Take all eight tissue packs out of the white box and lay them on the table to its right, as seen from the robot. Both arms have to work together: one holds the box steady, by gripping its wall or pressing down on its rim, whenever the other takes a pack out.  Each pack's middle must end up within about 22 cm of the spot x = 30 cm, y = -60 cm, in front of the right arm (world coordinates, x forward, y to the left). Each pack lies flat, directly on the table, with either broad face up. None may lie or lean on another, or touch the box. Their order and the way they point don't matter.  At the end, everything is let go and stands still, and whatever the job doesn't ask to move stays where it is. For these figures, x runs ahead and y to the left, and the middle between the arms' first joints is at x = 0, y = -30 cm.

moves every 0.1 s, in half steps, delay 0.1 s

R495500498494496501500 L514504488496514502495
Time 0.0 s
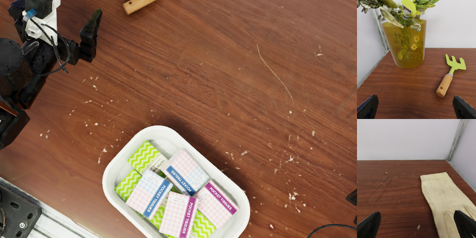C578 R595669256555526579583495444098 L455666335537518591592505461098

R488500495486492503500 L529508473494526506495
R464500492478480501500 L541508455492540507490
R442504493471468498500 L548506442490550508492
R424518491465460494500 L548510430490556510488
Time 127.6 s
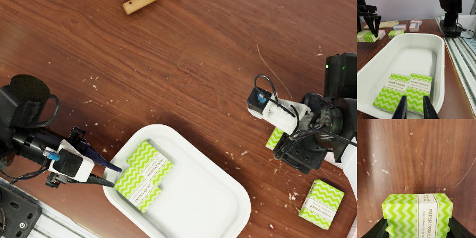C578 R550682279487599511550497586063 L474676258587530461458506409020

R537524521 L492528502499494514500
R522522511 L490528503499492514500
R512522505501496502500 L490528503499492514500
R507526501 L490528503499492514500
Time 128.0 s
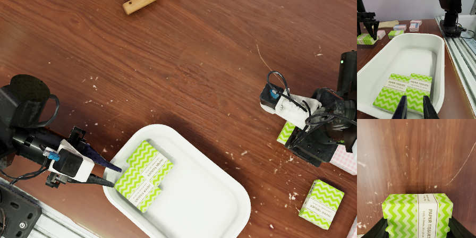C578 R555686282487598512549496587063 L474676258587530461458506409020

R506530494 L492528502499494514500
R507530492496500502500 L492528502499494514500
R508530489 L490528503499492514500
R507532487495502503500 L490528503499492514500
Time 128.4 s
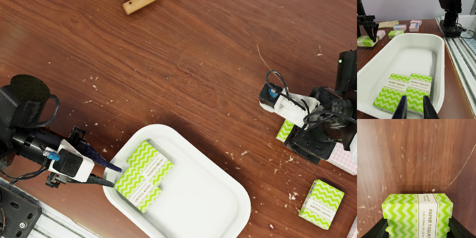C578 R556688284487598513549495587063 L474676258587530461458506409020

R507534484493502504500 L490528503499492514500
R507528484495500503500 L492528502499494514500
R505522484495500503500 L492528502499494514500
R503516485 L490528503499492514500
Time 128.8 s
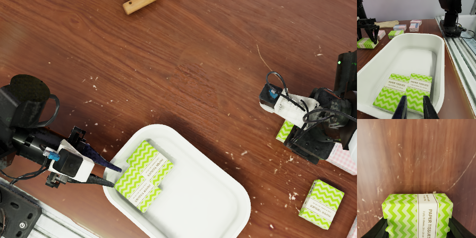C578 R556691284487598512549496587063 L474676258587530461458506409020

R503514485 L490528503499492514500
R503514485 L490528503499492514500
R503514485 L492528502499494514500
R502512487 L492528502499494514500
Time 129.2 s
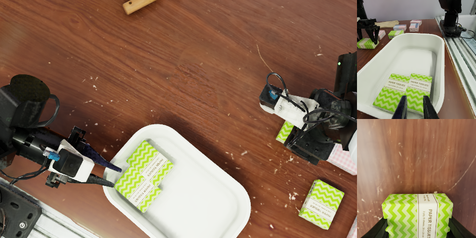C578 R556691283487598512549496587063 L474676258587530461458506409020

R502508492 L490528503499492514500
R500504496 L490528503499492514500
R500502496 L490528503499492514500
L492528502499494514500
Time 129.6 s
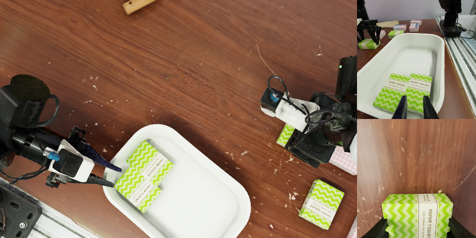C578 R557692282486598511549497587063 L474676258587530461458506409020

L492528502499494514500
L490528503499492514500
L490528503499492514500
R500500500500500500525 L490528503499492514500
R500500500500500500525 L492528502499494514500
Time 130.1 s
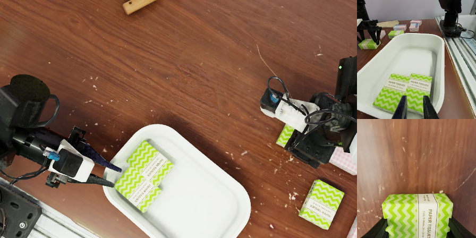C578 R557693282486598510549498587067 L474676258587530461458506409020

R500500500500500500516 L492528502499494514500
L490528503499492514500
L490528503499492514500
L490528503499492514500
R499482494496502500500 L492528502499494514500
R497466486494504501500 L492528502499494514500
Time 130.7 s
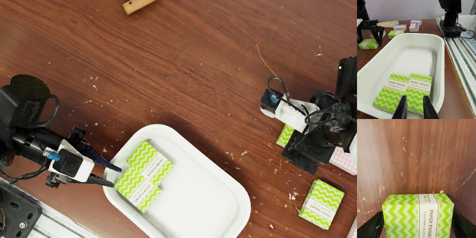C578 R557693282486598510549498587087 L474676258587530461458506409020

R484428488496508505489 L490528503499492514500
R473392497503514505489 L490528503499492514500
R451384502507516505481 L490528503499492514500
R429390500512516505487 L491528500499494514500
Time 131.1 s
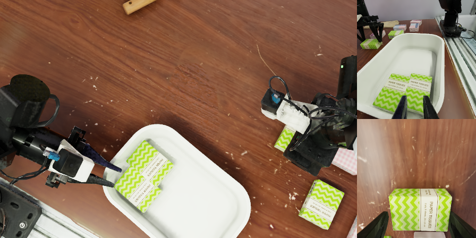C578 R555688279485599506552503586074 L474676258587530461458506409020

R413410495512516505493 L492528502499494514500
R407438492510514506489 L490528503499492514500
R408458486508516507489 L490528503499492514500
R409468488508516507494 L492528502499492514500
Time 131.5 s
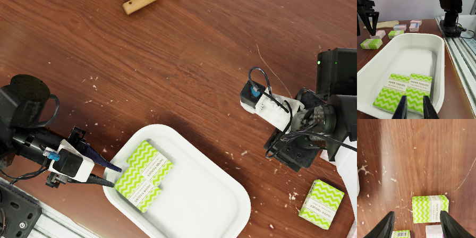C578 R543677278483598511555500584057 L474676258587530461458506409020

R436470499510514506500 L492528502499494514500
R435468502513514507490 L490528503499492514500
R429466500513514507490 L490528503499492514500
R417466493513514507494 L490528503499492514500
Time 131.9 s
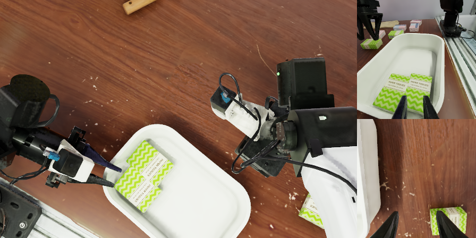C578 R531677275482598511558502581047 L474676258587530461458506409020

R429466500512510505500 L492528502499492514500
R429466500512512505490 L492528502499494514500
R429468500514514504490 L490530503499492514500
R417470495514514504494 L490528503499492514500
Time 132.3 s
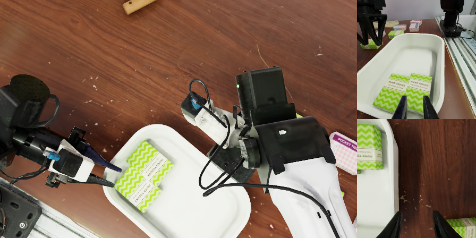C578 R519676273480597511560503580038 L474676258587530461458506409020

R435468497514510504500 L490528503499492514500
R436468503515512506489 L492528502499494514500
R434468504515514506490 L492528502499494514500
R420468503516514505494 L490528503499492514500
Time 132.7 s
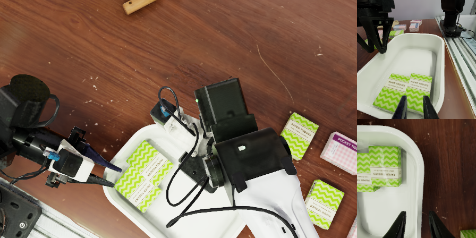C578 R508676270479597513562503579027 L474676258587530461458506409020

R430468502516512505500 L490528503499492514500
R432480505517512507490 L490528503499492514500
R434492509516512509490 L492528502499494514500
R422500508518512508495 L492528502499494514500
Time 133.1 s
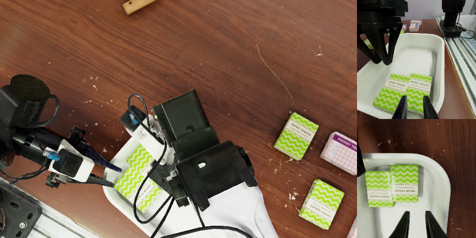C578 R496676267477596515563503577018 L474676258587530461458506409020

R436494512517508507500 L492528502499492514500
R457518512515506506500 L490528503499492514500
R480548513511506503500 L490528503499492514500
R496554509507506501500 L490528503499492514500
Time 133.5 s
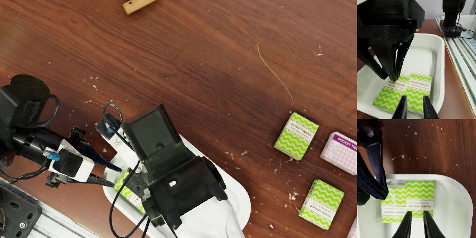C578 R487679265474595519563502577015 L474676258587530461458506409020

R497542511504506500500 L492528502499494514500
R493518520508506502500 L492528502499494514500
R491506525511504503500 L490528503499492514500
R494510519510504501500 L490528503499492514500
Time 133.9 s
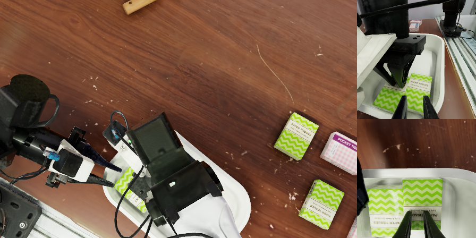C578 R488687264475595517564503577015 L474676258587530461458506409020

R498516513507504501500 L490528503499492514500
R497512511506504499500 L492528502499494514500
R498508513504504500500 L492528502499494514500
R498506513504504500500 L492528502499492514500
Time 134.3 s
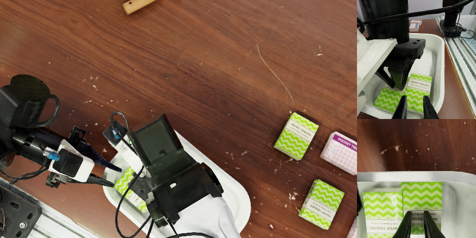C578 R488688265475595518564502577015 L474676258587530461458506409020

R498506513504504500500 L490528503499492514500
R505504504506504499500 L490528503499492514500
R512504498506502499500 L490528503499492514500
R527504487 L492528502499494514500
R538504477 L492528502499494514500
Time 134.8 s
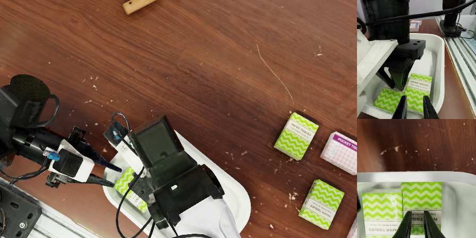C578 R488688265474594520564501577015 L474676258587530462458506409020

R546502468 L490528503499492514500
R555504459497502495500 L490528503499492514500
R557504455496500493500 L490528503499492514500
R556506453493500492500 L492528502499494514500
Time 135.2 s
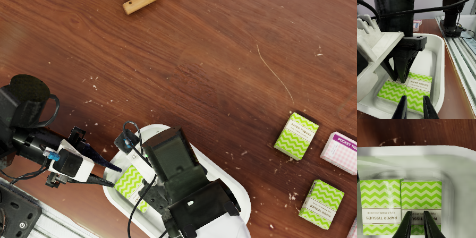C578 R492688262472593524565500576015 L474676258587530462458506409020

R553506455493500492500 L492528502499494514500
R551506456493502492500 L490528503499492514500
R540506464493500492500 L490528503499492514500
R529506473493500492500 L490528503499492514500
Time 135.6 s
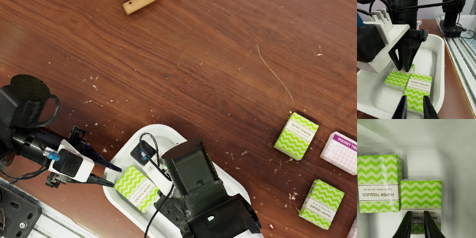C578 R498688258472593524565500576015 L474676258587530461458506409020

R525494470490500490500 L492528502499494514500
R527484462484500488500 L492528502499494514500
R528456460479502482512 L492528502499492514500
R526432465475502475512 L490528503499492514500
